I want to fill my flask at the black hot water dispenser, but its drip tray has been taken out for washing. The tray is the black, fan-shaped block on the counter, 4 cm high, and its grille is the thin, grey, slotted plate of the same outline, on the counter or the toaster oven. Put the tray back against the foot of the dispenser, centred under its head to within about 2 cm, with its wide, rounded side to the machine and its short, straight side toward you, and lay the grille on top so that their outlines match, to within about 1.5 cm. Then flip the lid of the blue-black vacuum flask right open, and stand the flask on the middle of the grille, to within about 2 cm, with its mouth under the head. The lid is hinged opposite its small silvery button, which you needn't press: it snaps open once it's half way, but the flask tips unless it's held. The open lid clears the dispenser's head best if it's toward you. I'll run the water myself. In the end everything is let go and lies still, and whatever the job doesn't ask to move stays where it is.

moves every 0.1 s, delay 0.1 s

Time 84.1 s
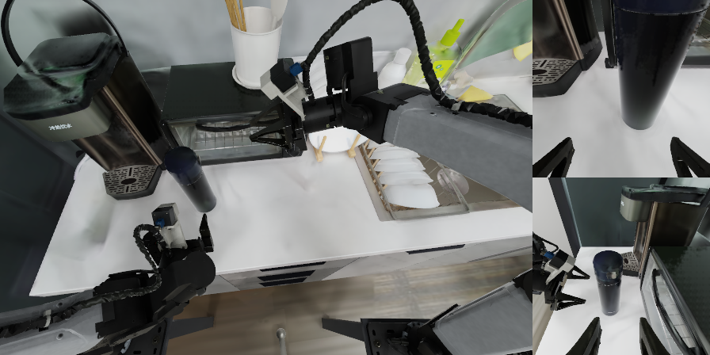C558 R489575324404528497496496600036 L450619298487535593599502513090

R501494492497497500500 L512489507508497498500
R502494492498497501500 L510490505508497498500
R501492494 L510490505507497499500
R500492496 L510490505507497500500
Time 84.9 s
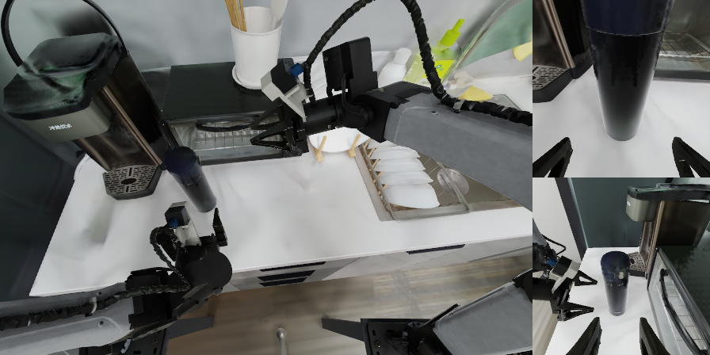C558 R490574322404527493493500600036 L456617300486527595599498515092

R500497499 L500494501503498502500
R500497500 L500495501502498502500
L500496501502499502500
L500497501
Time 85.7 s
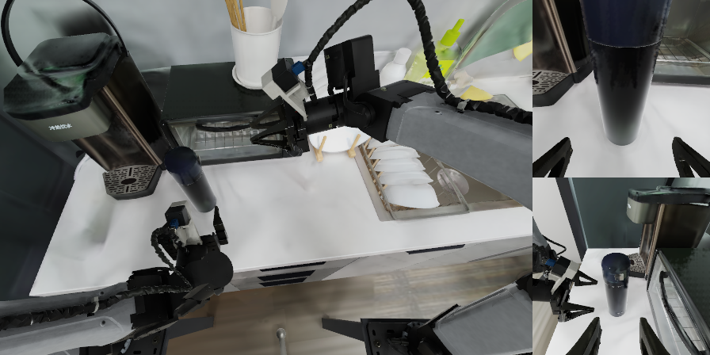C558 R490573322404527493493499600036 L457616301484525596599499516092

hold
R486507500500499499500 L500501502501500500500
R472513500500497499500 L500502503
R467516502500497499500 L499502504502500500500
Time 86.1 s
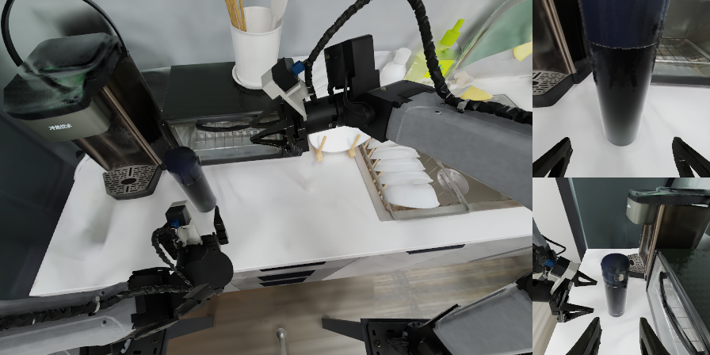C558 R489573322404527493492498600036 L457616301485524596599499516092

R460525503498496499500 L498503505
R459533505496498498500 L497503505502500500500
R463532507496499498500 L495504505
R475524506497500498500 L494504507502500500500
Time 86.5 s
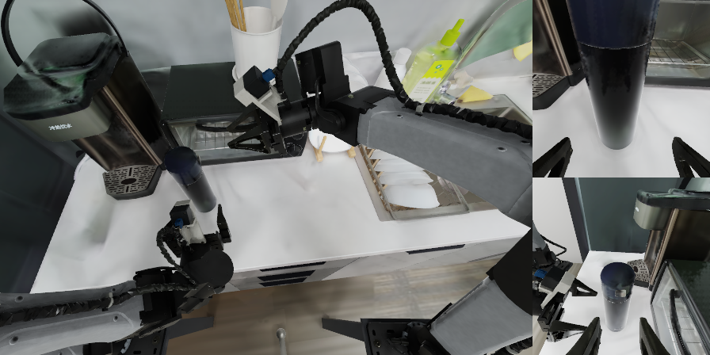C558 R477576320404526488486496599036 L458616302485522596599498515092

R487515507497501498500 L495504508502501500500
R494510507498502498500 L495505509502501500500
R496511506498502498500 L498504510503502500500
R496515505497502497500 L499503511503502499500
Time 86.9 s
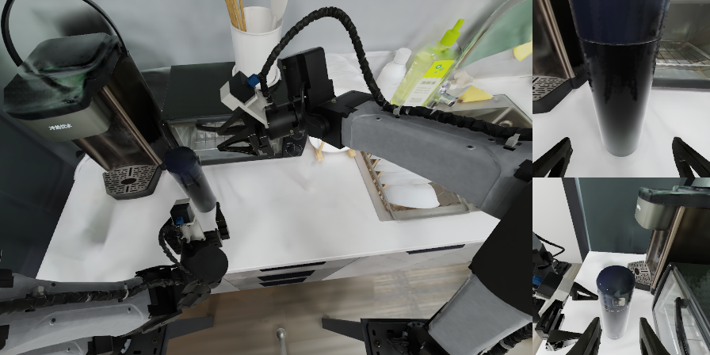C558 R474577321404526487485495599036 L457617304483519597599500517092

R497516505496502497500 L499503512503503498500
R497515504496501498500 L500501514503503497500
R497512503497501498500 L500501515503504497500
R498506501 L500501516503504498500
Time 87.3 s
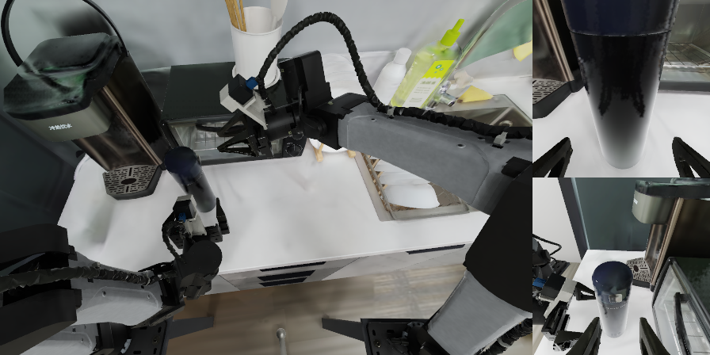C558 R473580322405527488487498599036 L456619308482517597598501518092

L501501518504504498500
R499499498 L502499517504504498500
R500498498 L503498516504504497500
R500498499 L504495513504505496500
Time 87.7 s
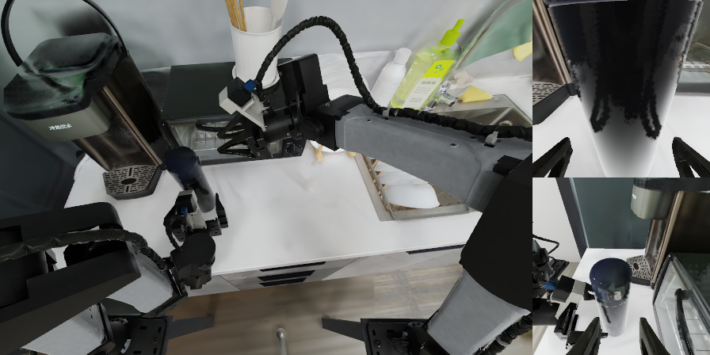C558 R473582322405528488487499599036 L454621313482515597598503518092

L504496511503505497500
L504497507502504497500
L504497505501504498500
L503498503501504498500
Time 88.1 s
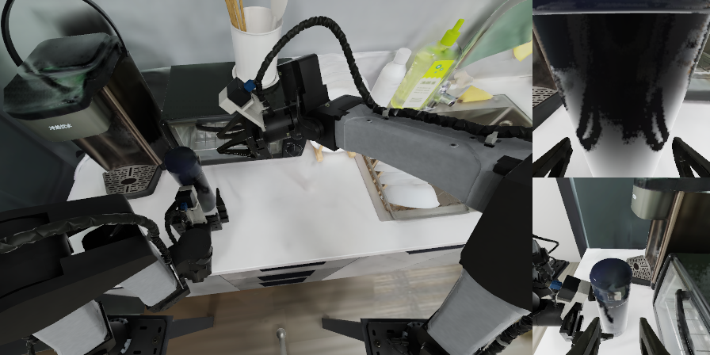C558 R473582322405528488487499599036 L454621316483512598599500517092

L502500502500503499500
L502500502500503499460
L501501501500503499460
L501501501500502499476
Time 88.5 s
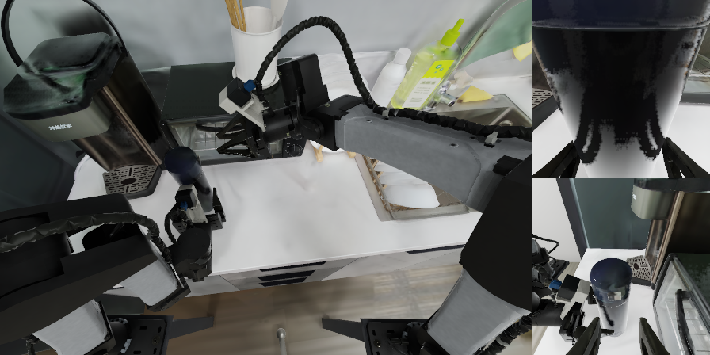C558 R473582322405528488487499599036 L455620316484511598599500516069

L501501500500502499486
L501501500500501499487
L501501500500501499486
L500501499
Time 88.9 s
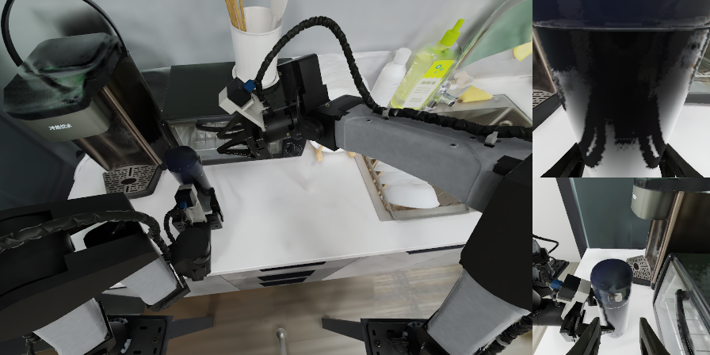C558 R473582322405528488487499599036 L455620316485511598599500515064

L500501499
hold
hold
L500492500
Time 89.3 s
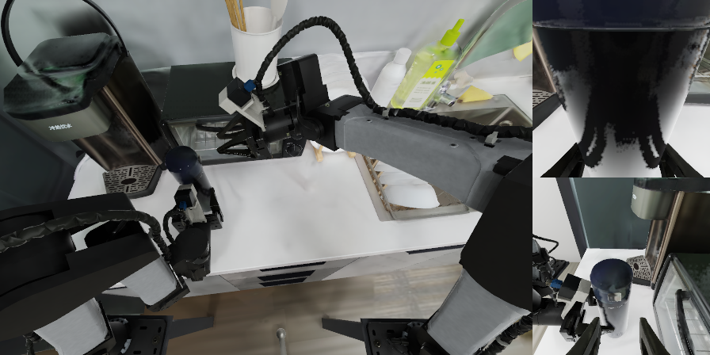C558 R473582322405528488487499599036 L455620316485511598599499515064

L500485500
L500483499
L499479500
L499476501502498497490
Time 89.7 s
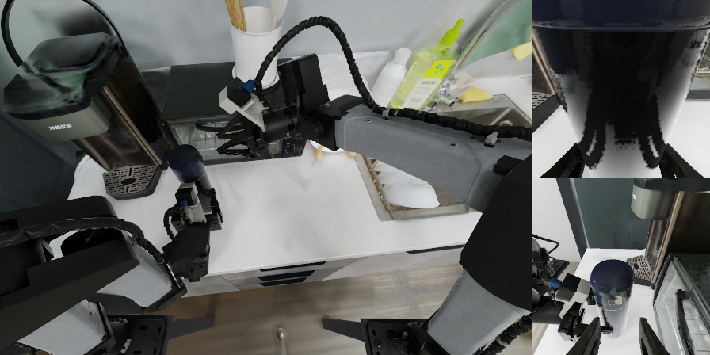C558 R473582322405528488487499599036 L455619316488514598599503512064

L499474501503498496490
L499473502504497495490
L498475502505497495490
L498476502505497496490
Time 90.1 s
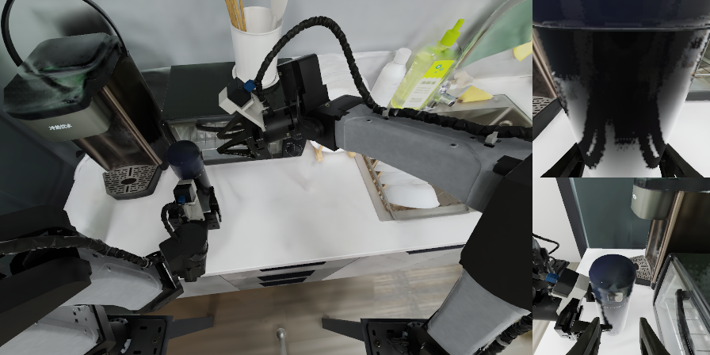C558 R473582322405528488487499599036 L455616315488516598599504511064

L499473503506497495490
L499471503506496494490
L499473503506496494490
L499476504507496494490
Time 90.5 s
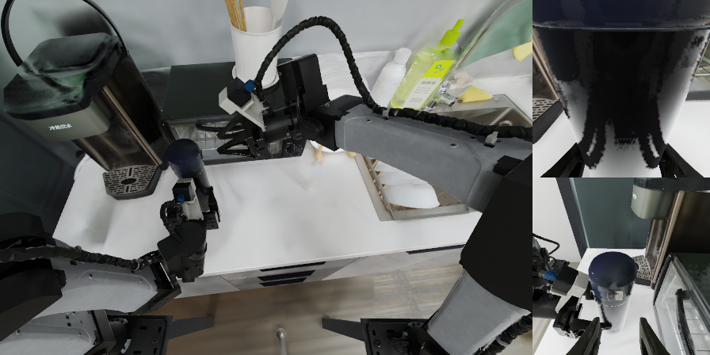C558 R473582322405528488487499599036 L455615315488517598599505511064

L500478504507496494490
L500477504507496493490
L500478504507496493490
L500478504507496494490
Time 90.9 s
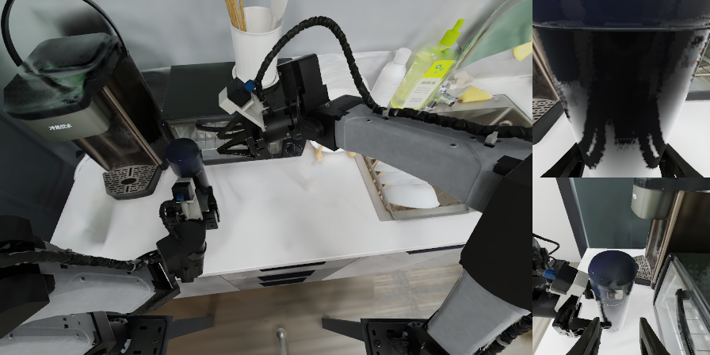C558 R473582322405528488487499599036 L455614315488517598599505511064

L500482503506497495490
L499488502504498496490
L499493501503499498490
L500496500
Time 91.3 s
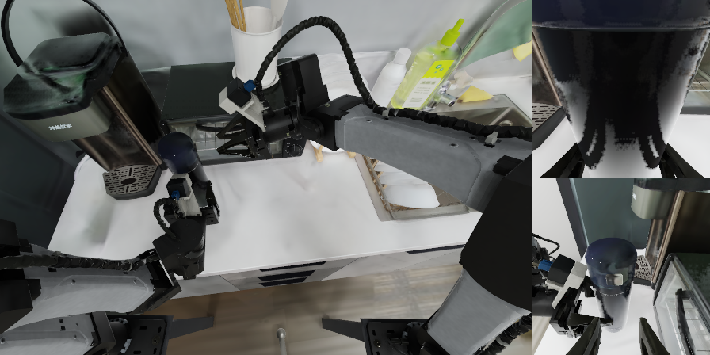C558 R473582322405528488487499599036 L455610316486513598599500514064

hold
hold
L501502500
L501503500
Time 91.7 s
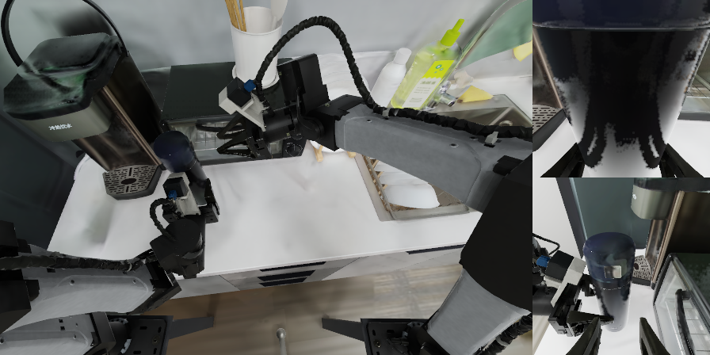C558 R473582322405528488487499599036 L455608316486511598599498515064

L501503500
L501503500
L501503500
L501503500
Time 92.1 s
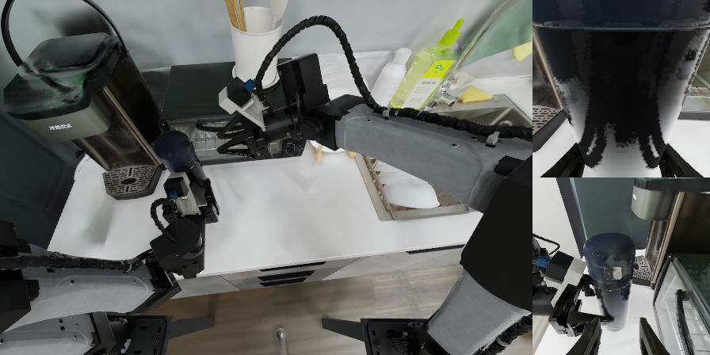C558 R473581322405528488487499599036 L455608316486511598599499515064

L501503500
R494501498 L501503500
R488502496500499500500 L501503500
R482502494
R478503494500499500500
R478506496
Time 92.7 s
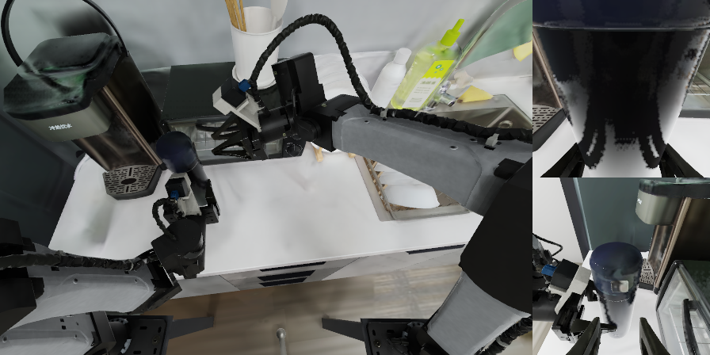C558 R470580320405527485484498599036 L455609316486512598599500514064

R478509500
R478512502498502498500
R477513503498503498500
R476516504497503497500
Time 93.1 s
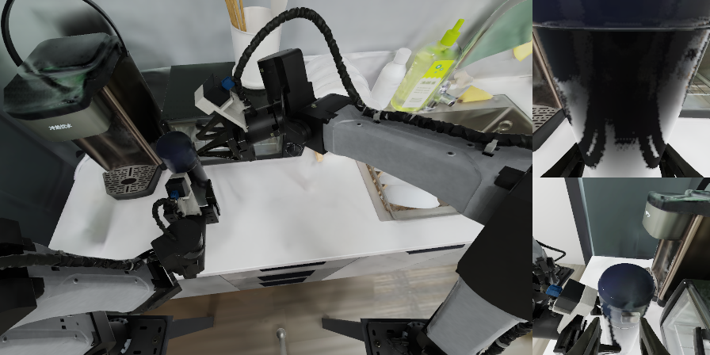C558 R464576316405525484482496598036 L455609316486512598599499514064

R476519503497503497500
R472519503496503497500
R467518499496503497500
R461516496497502497500 L502502499
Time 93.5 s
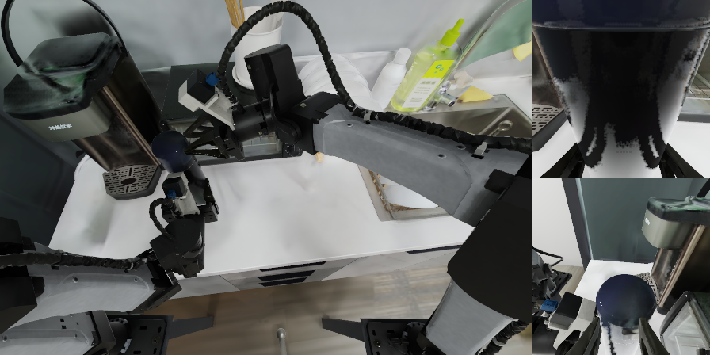C558 R459573316404525485483496599036 L453608316483511598598497517064

R459516493497502497500 L505503499498503502490
R458518491496501496500 L507503499498504503490
R460523492494502494500 L507502499498504503490
R465523494493502493500 L504501500499502502490
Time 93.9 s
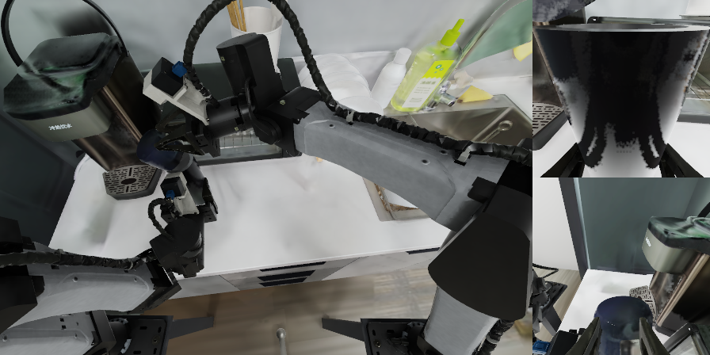C558 R449567313404522485483491598036 L454609316484511598599498516064

R471521497492503492500
R483513503492504493500 L495498501501497499490
R492506508493504493500 L494497501501496498490
R500502511494504494500 L494497501501496497490
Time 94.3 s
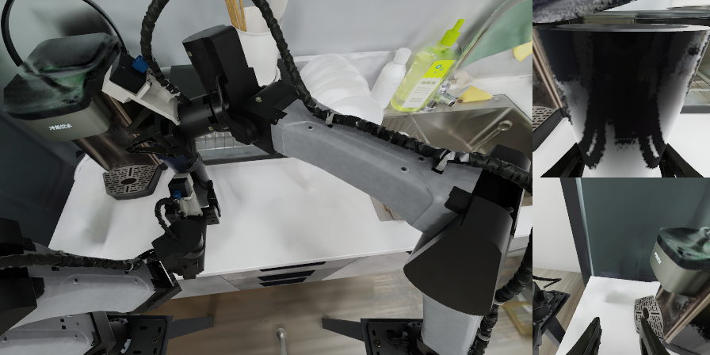C558 R441562309404523484482493598036 L456610316488513598599502511064

R502500512495504494500 L495497501501496497490
R515512517494504493500 L496496500502497497490
R527521520494503492500 L497495500502497497490
R538525524495503493500 L498495501502498497490
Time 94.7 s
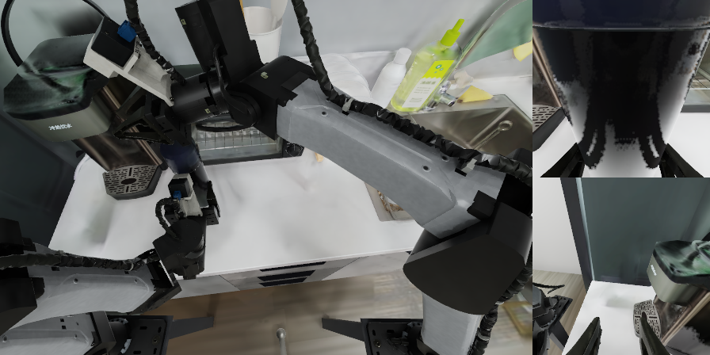C558 R443556310404523484482494598036 L455610316487513598599502513064

R532519517497502495500 L499495501502499497490
R533508510499500497500 L500496501
R534501508 L501496500
R540503508500498497500 L501497500
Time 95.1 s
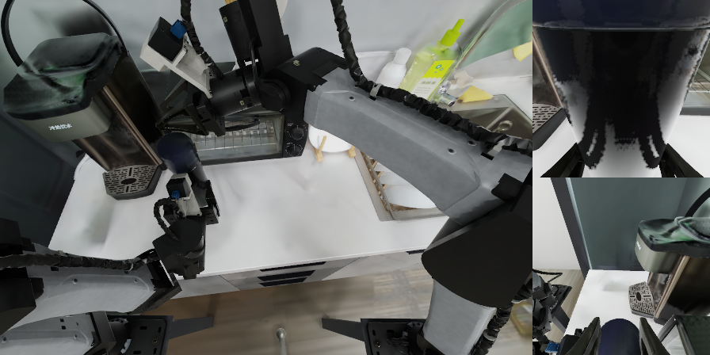C558 R455559317405527487486499599036 L455610316486513598599501514064

R531506508500499497500 L501498500
R531507510499500495500
R528508507499499495500
R526506505499498495500
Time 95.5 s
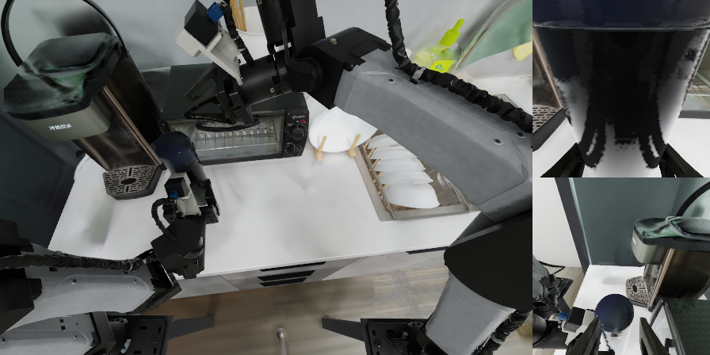C558 R466557320405528487486498599036 L455609316486512598599499514064

R524502505500498496500
R520502505500499496500
R522500505499499494500
R524499506499499491500
